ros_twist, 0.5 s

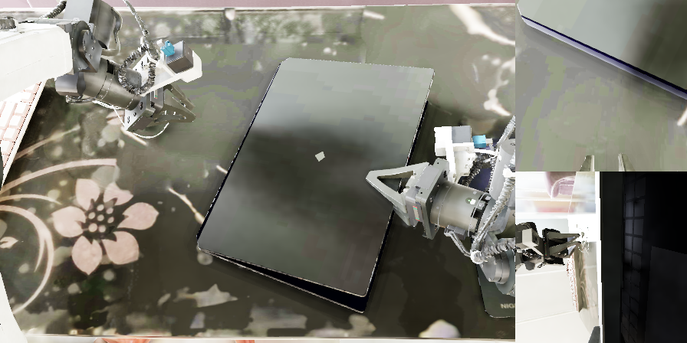R 285 -154 81, 52 78 -34, -13 -32 -94, 7. L 422 120 47, 7 -74 -67, -99 -12 4, 17. Camera -13 -15 691, 45 3 -89, 1 -100 -3

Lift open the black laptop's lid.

right_twist: {linear: {x: 0.016, y: 0.026, z: 0.071}, angular: {x: -0.18, y: -0.04, z: 0.04}}
right_gripper: {position: 0.000}
left_twist: {linear: {x: 0.069, y: 0.123, z: 0.004}, angular: {x: 0.15, y: 0.09, z: 0.64}}
left_gripper: {position: 0.028}
